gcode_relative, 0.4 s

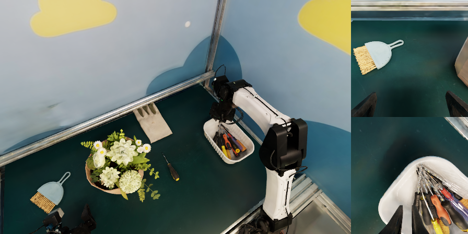R 439 -407 107, 12 -9 -99, -79 -62 -4, 15. L 381 295 74, 90 -6 -43, -5 -100 3, 92. Camera 155 2 762, 50 -29 -82, -50 -87 1

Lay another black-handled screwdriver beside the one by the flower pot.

T1 G91 G1 X-0.1 Y-5.2 Z-0.6 A-0.1 B0.0 C-0.5 S14.1
